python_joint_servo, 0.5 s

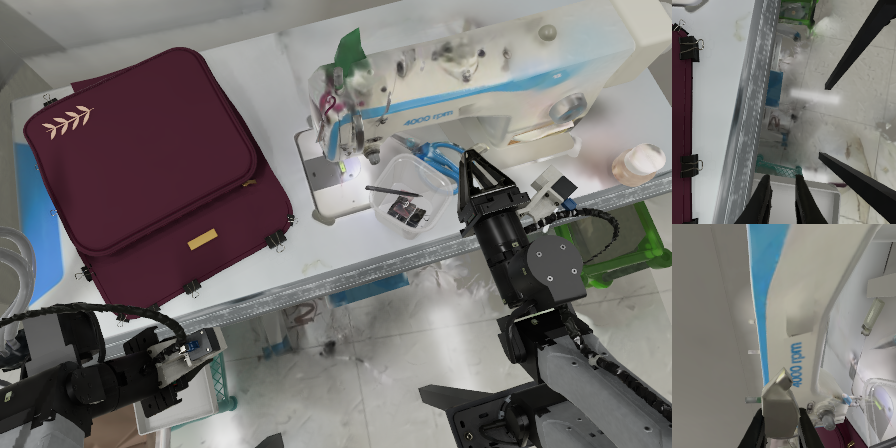R joints 0 66 13 53 0 90, 350 -252 191, 100 -1 -1, -1 0 -100, 23. L joints 7 76 45 -55 36 89, 220 176 83, 12 -57 -81, -99 -13 -5, 19. Camera 143 -10 751, 30 -7 -95, -29 -96 -1
right.servo_j([-0.001, 1.158, 0.224, 0.923, 0.004, 1.567])
right.gripper.move(0.023)
left.servo_j([0.117, 1.323, 0.779, -0.960, 0.625, 1.547])
left.gripper.move(0.019)

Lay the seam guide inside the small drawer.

right.servo_j([-0.087, 1.004, 0.173, 0.801, -0.569, 1.559])
right.gripper.move(0.009)
left.servo_j([0.042, 1.374, 0.712, -0.395, 0.914, 1.089])
left.gripper.move(0.020)
